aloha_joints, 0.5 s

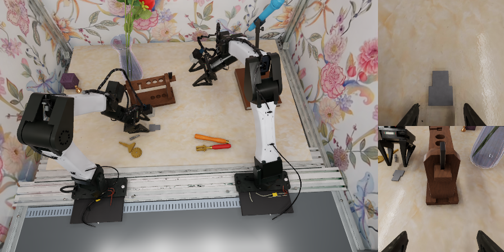R joints 10 135 112 -64 -60 -85, 432 -69 116, -13 85 -51, 99 15 -1, 77. L joints -13 96 45 -29 39 73, 253 138 32, 0 -65 -76, -100 -1 0, 53. Camera -191 -34 829, 47 -1 -88, -4 -100 -1
[-0.229, 1.680, 0.783, -0.501, 0.682, 1.270, 0.57, 0.183, 2.360, 1.955, -1.111, -1.048, -1.485, 0.82]

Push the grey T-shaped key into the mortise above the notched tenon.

[-0.262, 1.730, 0.758, -0.402, 0.665, 1.218, 0.58, 0.183, 2.360, 1.955, -1.111, -1.048, -1.485, 0.83]
